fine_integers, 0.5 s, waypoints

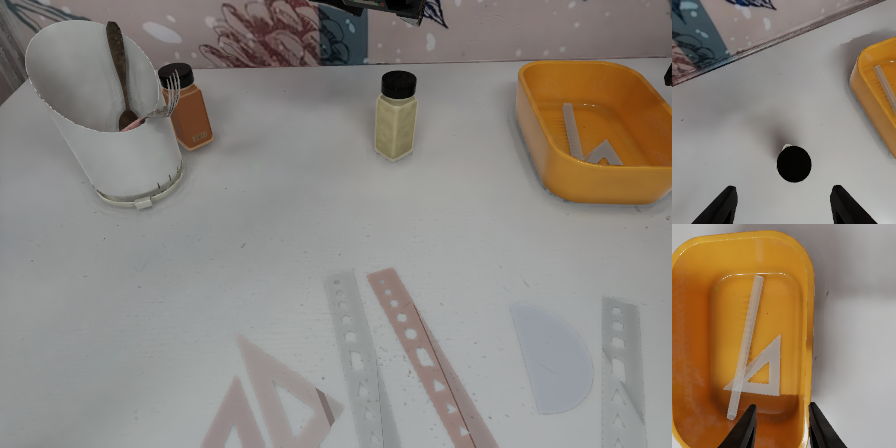R 455 -361 123, 38 15 -91, -5 -98 -18, 36. L 481 -29 191, 60 -30 -74, -45 -89 0, 61. Camera 8 18 360, 70 2 -71, 0 -100 -3
45531,-36121,12261,-29152,1185,-5617,3636,48149,-2929,19090,27086,-6471,10491,6053

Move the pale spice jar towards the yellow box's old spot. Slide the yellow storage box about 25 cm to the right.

38134,-30570,13116,-29976,695,-3773,4861,47960,1294,16364,29066,-3198,11215,6078
